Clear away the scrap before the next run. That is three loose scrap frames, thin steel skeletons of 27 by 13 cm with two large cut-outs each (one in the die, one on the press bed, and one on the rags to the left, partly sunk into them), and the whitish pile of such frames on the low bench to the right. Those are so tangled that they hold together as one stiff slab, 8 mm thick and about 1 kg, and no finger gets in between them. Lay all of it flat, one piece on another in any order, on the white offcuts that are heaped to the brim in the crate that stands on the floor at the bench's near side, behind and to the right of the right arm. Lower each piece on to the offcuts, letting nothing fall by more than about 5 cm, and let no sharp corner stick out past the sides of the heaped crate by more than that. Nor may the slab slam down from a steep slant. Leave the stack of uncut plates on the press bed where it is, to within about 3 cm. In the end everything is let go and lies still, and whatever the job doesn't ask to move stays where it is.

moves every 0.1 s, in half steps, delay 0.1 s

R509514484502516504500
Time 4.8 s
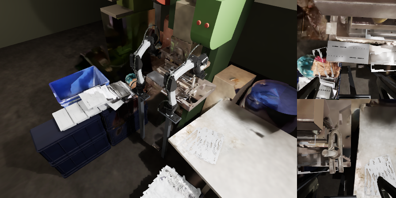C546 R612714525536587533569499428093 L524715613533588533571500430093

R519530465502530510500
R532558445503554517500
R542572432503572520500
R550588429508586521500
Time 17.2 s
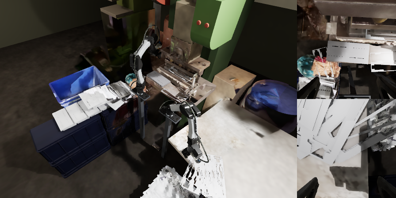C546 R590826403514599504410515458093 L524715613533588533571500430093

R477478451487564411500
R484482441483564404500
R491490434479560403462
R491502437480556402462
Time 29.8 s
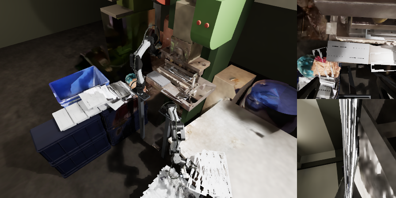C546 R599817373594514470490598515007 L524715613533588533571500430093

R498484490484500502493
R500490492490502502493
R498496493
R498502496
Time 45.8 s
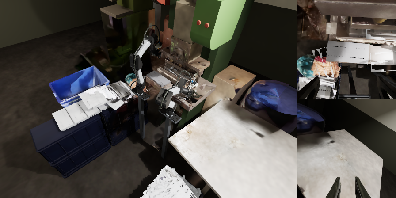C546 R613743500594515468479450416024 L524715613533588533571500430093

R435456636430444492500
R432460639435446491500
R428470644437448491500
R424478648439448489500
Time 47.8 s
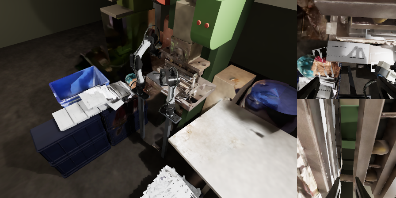C546 R572747582576511564506401509024 L524715613533588533571500430093

R499498504
hold
hold
hold
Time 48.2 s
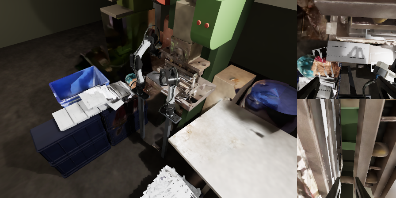C546 R571747583575511565507401508024 L524715613533588533571500430093

hold
R504512501
R507522504
R512538508
R516546509
R520550508
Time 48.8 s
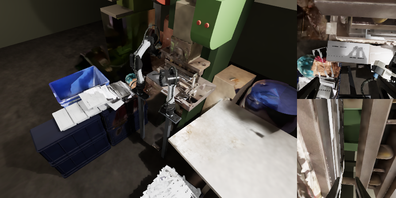C546 R571751584575511565507401509024 L524715613533588533571500430093

R527548506
R529536508
R530526509
R533514512
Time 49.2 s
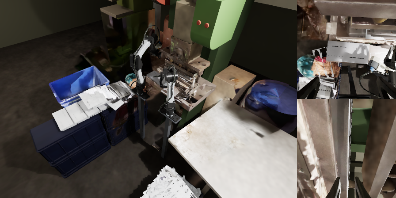C546 R574758587575511565507401509024 L524715613533588533571500430093

R530506515
R525502515
R520498514
R520500511
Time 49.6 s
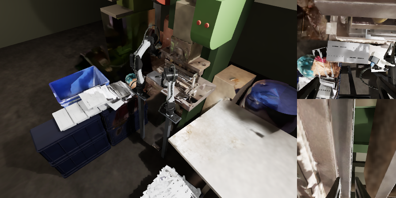C546 R578759589575511565508401507024 L524715613533588533571500430093

R522502509
R519502506
R519502506
R519500506
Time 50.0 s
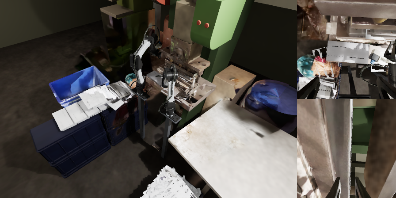C546 R579758591575510565508401507024 L524715613533588533571500430093

R516502504
R513506501493502499500
R508508497493502499500
R508510497493502499500
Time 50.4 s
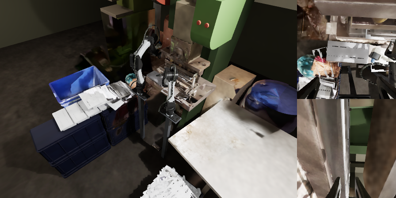C546 R581757592575510565508400506024 L524715613533588533571500430093

R510510495493502499500
R510510495493502499500
R510508495493502499500
R506506497
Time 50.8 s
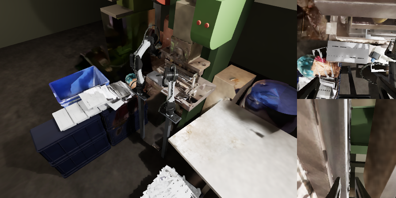C546 R581758592575510565508401507024 L524715613533588533571500430093

R503504497
hold
hold
R500498500501500499476
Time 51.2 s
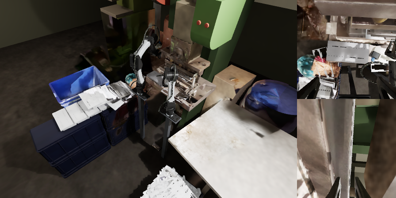C546 R582759592576512564507401509024 L524715613533588533571500430093

R500498500501500499476
R500498500503500500491
hold
hold
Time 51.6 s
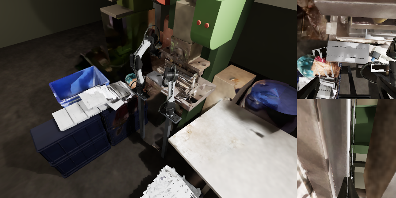C546 R582758592576511565507401508003 L524715613533588533571500430093

hold
hold
hold
hold
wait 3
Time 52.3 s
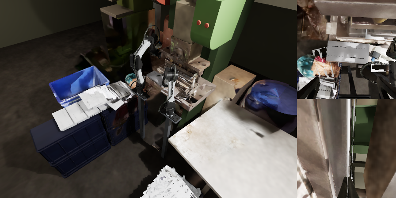C546 R582758592576511565507401508003 L524715613533588533571500430093

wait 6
R497494494
R491486492
R487472488
R483460484
R481454482
R480450484
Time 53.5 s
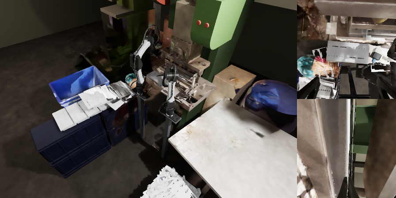C546 R581757591575512565507401510003 L524715613533588533571500430093

R485460486
R493470490
R497476492
R497476492
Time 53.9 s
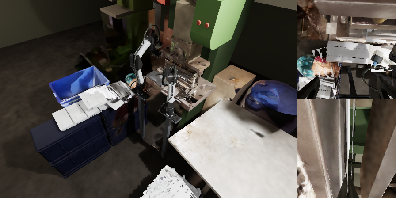C546 R579754590575512565507401511003 L524715613533588533571500430093

R496474493507504501498
R496472493507504501498
R497474494507502501498
R499480499507502501498
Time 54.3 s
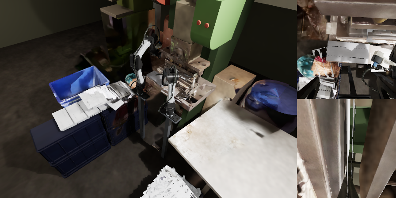C546 R579753589575512565506401511003 L524715613533588533571500430093

R500490500
hold
hold
hold
